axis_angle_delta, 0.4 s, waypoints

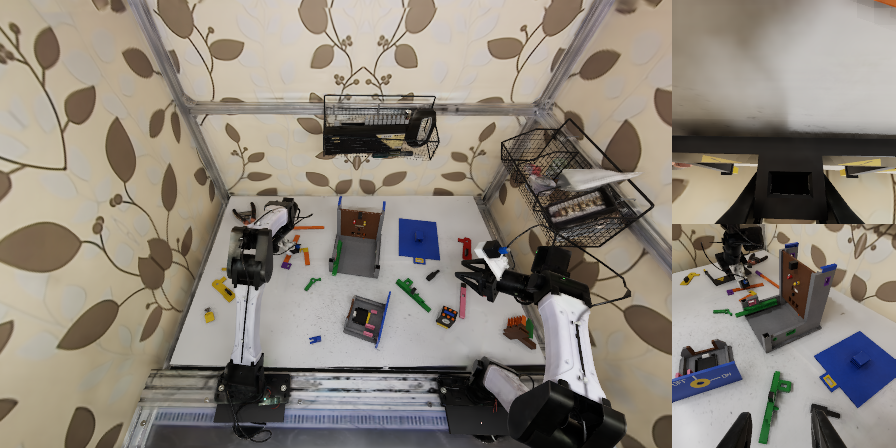R 245 -259 241, 57 70 -43, 78 -63 -1, 37. L 452 357 35, 3 61 -79, -100 2 -2, 34. Camera -127 70 889, 63 1 -78, 1 -100 -1

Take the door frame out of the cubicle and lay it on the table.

right position: 0.0 0.0 0.0; gripper: 3.7
left position: 0.0 -0.1 -0.2; rotation: 0.49 0.70 -0.52 0.2; gripper: 2.3
